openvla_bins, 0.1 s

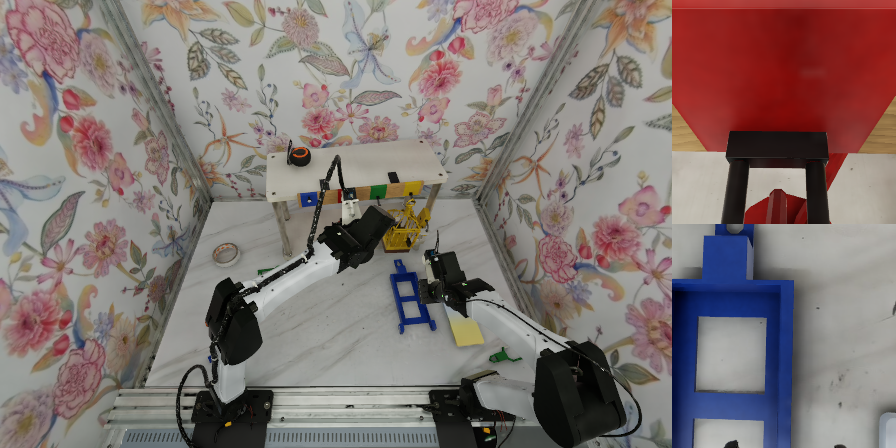R 276 197 873, -4 17 98, 100 -8 5, 39. L 31 -11 800, -12 -39 91, 99 -13 7, 13. Camera 878, -1 -64 -77

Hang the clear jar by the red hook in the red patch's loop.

127 126 134 130 127 127 105 126 128 128 128 126 127 93
